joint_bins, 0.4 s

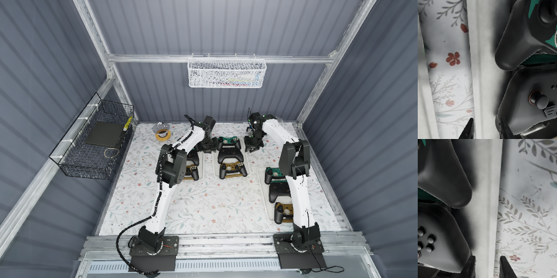R joints 13 140 126 -73 -11 12, 465 -162 59, -1 21 -98, 3 -98 -21, 23. L joints -25 137 120 -58 13 -29, 458 47 64, 13 -31 -94, 2 -95 31, 24. Camera -118 78 867, 64 -1 -77, -2 -100 0

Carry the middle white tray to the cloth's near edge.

128 128 127 130 128 128 63 128 128 128 128 129 129 65
